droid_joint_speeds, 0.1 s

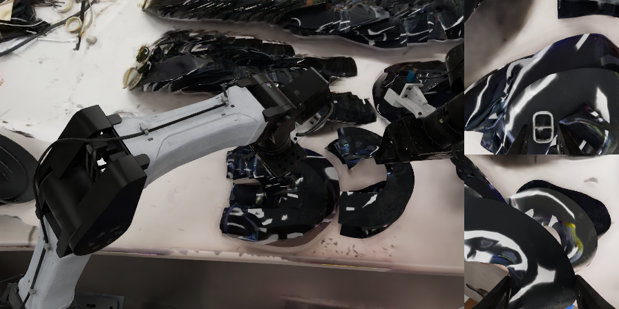R joints -2 106 84 -73 -17 -21, 322 -257 112, -8 30 -95, 31 -90 -31, 67. L joints -47 125 101 -53 3 -1, 314 -54 60, 11 -19 -97, -74 -67 5, 32. Camera 18 13 723, 41 3 -91, 11 -99 2

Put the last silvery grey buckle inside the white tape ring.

[0.00, 0.00, 0.00, 0.00, 0.00, 0.00, 0.32, 0.00, 0.01, -0.01, 0.01, 0.00, 0.00, 0.65]
